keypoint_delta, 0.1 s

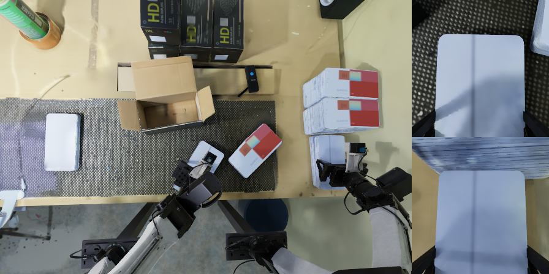R 495 713 -17, -1 86 51, 100 1 1, 92. L 45 740 -43, 25 87 42, 85 1 -52, 90. Camera 769, 9 99 9, 100 -9 0

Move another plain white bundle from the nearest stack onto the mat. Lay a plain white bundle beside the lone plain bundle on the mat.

R469473488558497514477489506 L477470492476486539543491493
